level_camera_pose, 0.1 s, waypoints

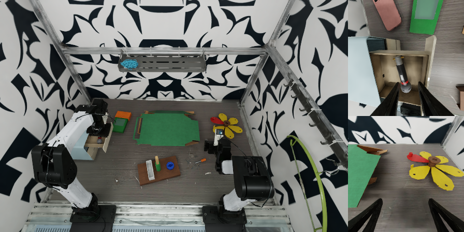R 246 848 484, 0 51 86, 100 1 -1, 91. L -383 758 467, -23 96 15, 97 23 -1, 40. Camera 914, 1 78 62, 100 -1 0
R561712371500551586600501499091 L404689367477596515597523499040

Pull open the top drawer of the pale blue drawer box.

L400681368474595517597526501040
